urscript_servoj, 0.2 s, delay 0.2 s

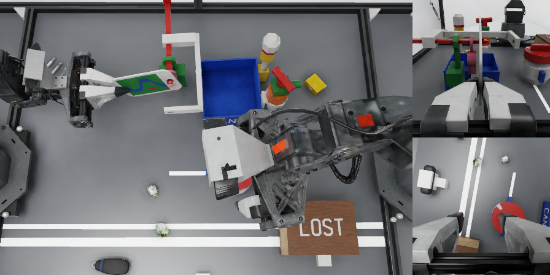R joints 6 -4 6 4 64 -3, -68 -55 272, -11 43 -90, 98 18 -4, 46. L joints 56 22 66 53 -90 -2, 154 159 125, 5 -100 1, -100 -5 1, 3. Camera -158 -16 821, 29 1 -96, 0 -100 -1
servoj([0.1037, -0.0682, 0.1110, 0.0694, 1.1172, -0.0608]) # right
rq_move(73) # right
servoj([0.9762, 0.3877, 1.1603, 0.9270, -1.5692, -0.0332]) # left
rq_move(244) # left

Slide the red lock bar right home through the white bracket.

servoj([-0.1357, 0.0808, 0.0104, 0.1190, 0.9263, -0.0997]) # right
rq_move(255) # left
